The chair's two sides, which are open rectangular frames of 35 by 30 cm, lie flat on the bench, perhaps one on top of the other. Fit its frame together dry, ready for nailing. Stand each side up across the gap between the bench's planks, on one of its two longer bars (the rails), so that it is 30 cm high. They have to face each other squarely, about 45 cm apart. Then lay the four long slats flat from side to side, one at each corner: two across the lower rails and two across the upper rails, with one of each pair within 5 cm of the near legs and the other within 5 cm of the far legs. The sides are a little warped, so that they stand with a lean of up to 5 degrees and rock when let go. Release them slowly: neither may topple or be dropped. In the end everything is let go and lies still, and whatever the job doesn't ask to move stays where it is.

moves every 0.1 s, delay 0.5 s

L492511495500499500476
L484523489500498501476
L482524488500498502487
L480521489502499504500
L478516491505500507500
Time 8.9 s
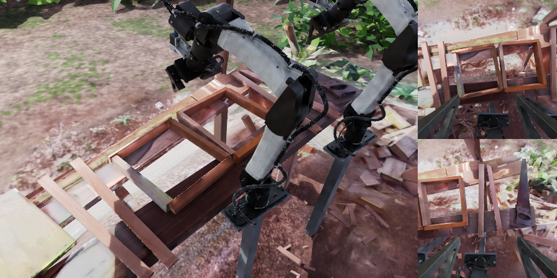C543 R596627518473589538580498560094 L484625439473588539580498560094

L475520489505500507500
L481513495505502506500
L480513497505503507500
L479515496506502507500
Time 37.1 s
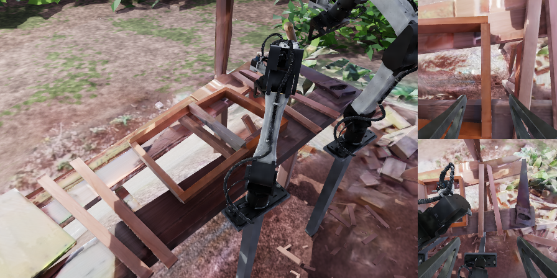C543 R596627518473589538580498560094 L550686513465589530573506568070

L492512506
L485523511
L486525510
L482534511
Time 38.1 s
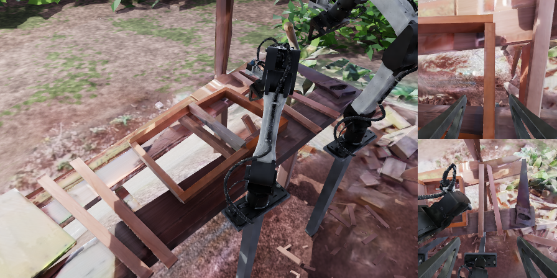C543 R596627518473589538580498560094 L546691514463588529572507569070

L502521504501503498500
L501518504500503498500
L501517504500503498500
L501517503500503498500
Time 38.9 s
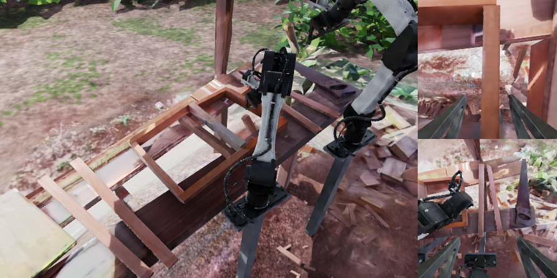C543 R596627518473589538580498560094 L543705516462588529571508570070

L501510501500503498500
L501508501500503498500
L501508501499503498500
L501507501499503498500
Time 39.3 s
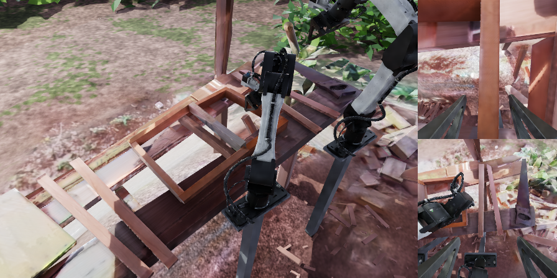C543 R596627518473589538580498560094 L543707517462588529571507570070

L501506501499503498500
L500506500
L500505500
L500503500
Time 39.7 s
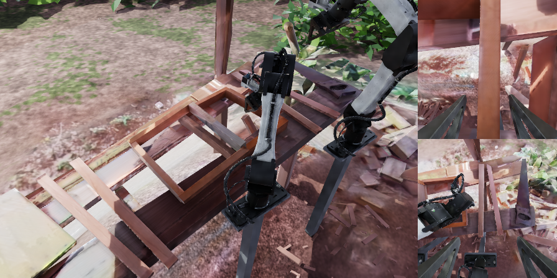C543 R596627518473589538580498560094 L543708517462588529571507570070

hold
hold
hold
hold
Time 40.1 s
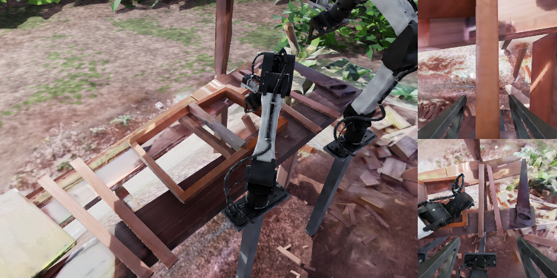C543 R596627518473589538580498560094 L543709517464588530573507568070

L500499500500499500460
L500499500500499500460
L500499500500499500460
L500499500500499500469
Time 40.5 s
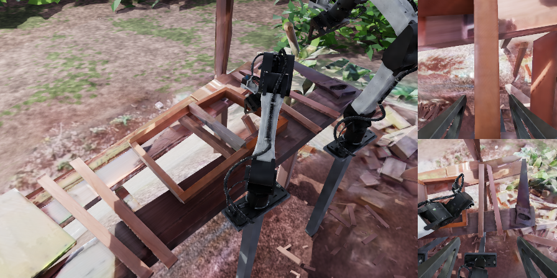C543 R596627518473589538580498560094 L543710517465589530574507567070

L500499500500500501476
L500499500500500501476
L500499500500500501476
hold
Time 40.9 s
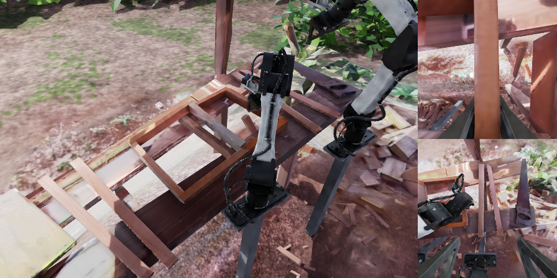C543 R596627518473589538580498560094 L543710517465589530574506567028

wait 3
L503489503
L507479507
L510459512
L512440515
L514418515503502501490
L509425507503501503490
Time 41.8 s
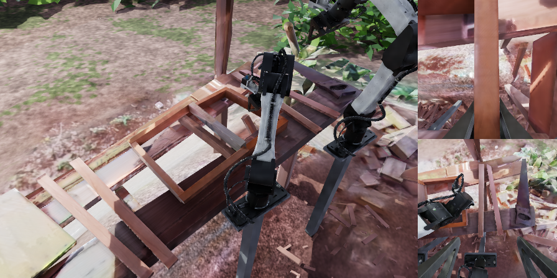C543 R596627518473589538580498560094 L543710517465589530573506568025

L504419500501501505490
L493419485500500503490
L485429480498501506490
L481420476502501502490
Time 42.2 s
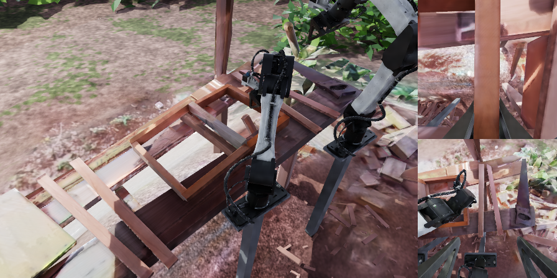C543 R596627518473589538580498560094 L546706522469591529572503569025

L482423476
L481423478503500503490
L481427479503500506490
L483435479502501507490
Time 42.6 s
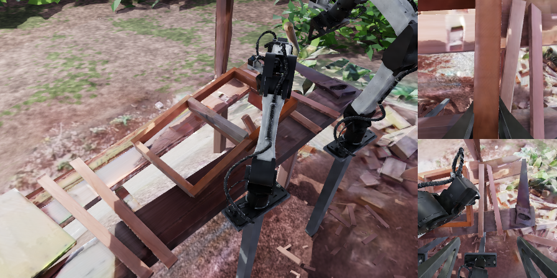C543 R596627518473589538580498560094 L553692529477590537572490569026

L482422477507500501490
L482422477507500501490
L483425480507500501490
L483416485512500497490
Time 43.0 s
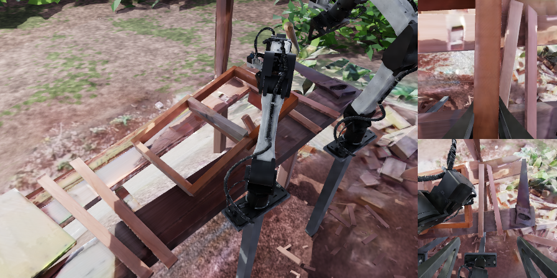C543 R596627518473589538580498560094 L553688529481591537571487569026

L486430485510500498490
L486424482513500493490
L487432486513500495490
L488422485517500491490
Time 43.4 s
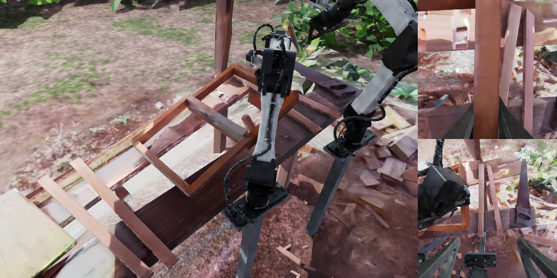C543 R596627518473589538580498560094 L552683526483591538571484569026

L490429490516500494490
L490421489520500490490
L493429493518500493490
L493423490522500488490
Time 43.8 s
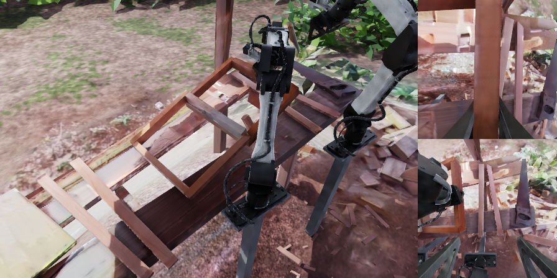C543 R596627518473589538580498560094 L550674524488590542569477569026

L492416490525499485490
L494423491523500487490
L493416492526499485490
L497425498524500490490
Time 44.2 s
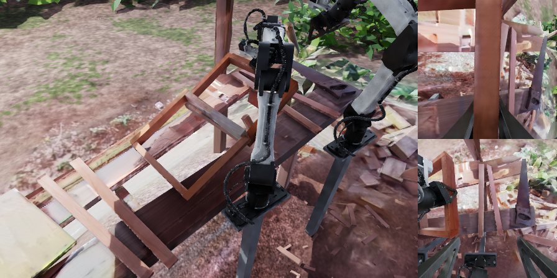C543 R596627518473589538580498560094 L547667521494588547566469568026

L498420496527501487490
L499426499525501490490
L498418497529500486490
L498422500527500490490
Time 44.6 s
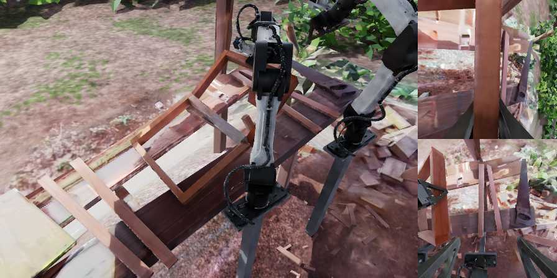C543 R596627518473589538580498560094 L544659516504584554559455567026

L498425503526500493490
L499428506524500496490
L497419503530499492490
L496420503529499492490
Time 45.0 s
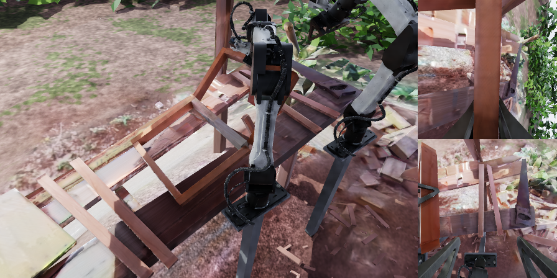C543 R596627518473589538580498560094 L543654514510580559554446564026

L496420504529499493490
L497422507527499496490
L498426509526499498490
L497428509525499499490
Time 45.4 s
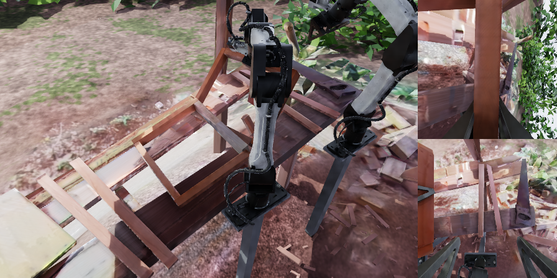C543 R596627518473589538580498560094 L543651512516577562550440563026

L497427509525499499490
L494417504531499494490
L495422505530499495490
L494423503533500491490
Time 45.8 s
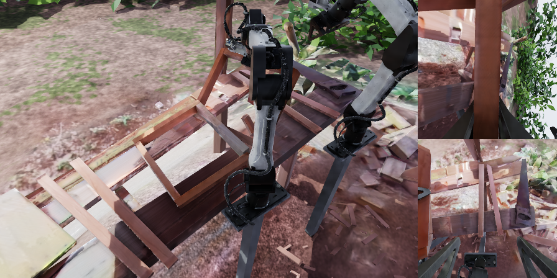C543 R596627518473589538580498560094 L543649511520574564545435561026

L496427504534500488490
L497430502537502484490
L498427501539503481490
L499425499541503480490
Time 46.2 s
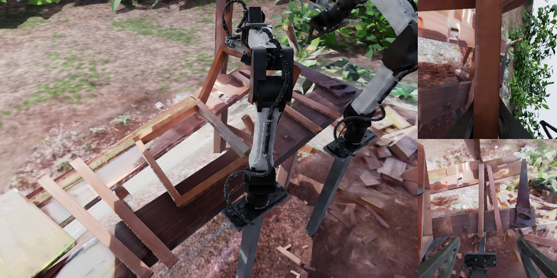C543 R596627518473589538580498560094 L542644509521569569541430558026

L503426504538504486490
L507427508534505493490
L510427512531506498490
L510427512531507500490
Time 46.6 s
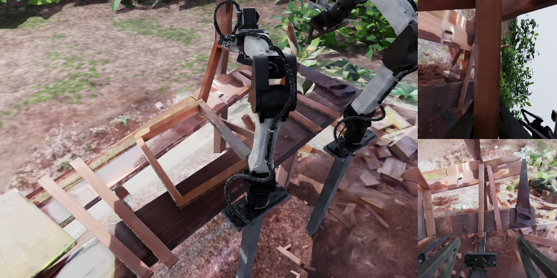C543 R596627518473589538580498560094 L537637505524557578529419550026

L511428511531507501490
L511428511531507501490
L507426506536507496490
L503436502541506492490
